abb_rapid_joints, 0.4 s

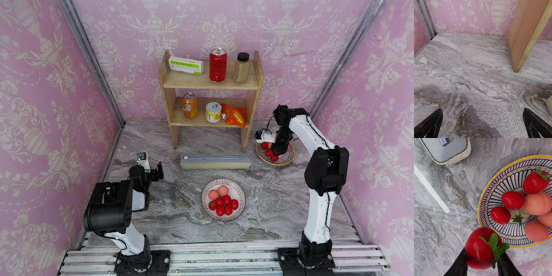R joints 6 121 112 -78 1 -59, 418 -268 130, 5 -1 -100, 90 -43 5, 33. L joints 6 94 20 53 4 -2, 385 333 81, 93 3 -36, 5 -100 5, 94. Camera -135 73 885, 65 -1 -76, -2 -100 0
T_ROB_R: MoveAbsJ [5.9,121.3,111.7,-77.8,0.7,-58.8], vmax, fine, tool0;
T_ROB_R: g_MoveTo 33.2;
T_ROB_L: MoveAbsJ [5.6,94.2,19.6,53.3,4.0,-1.9], vmax, fine, tool0;
T_ROB_L: g_MoveTo 94.0;

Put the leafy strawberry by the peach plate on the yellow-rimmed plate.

T_ROB_R: MoveAbsJ [-0.7,131.3,123.5,-81.5,0.2,-63.2], vmax, fine, tool0;
T_ROB_R: g_MoveTo 28.6;
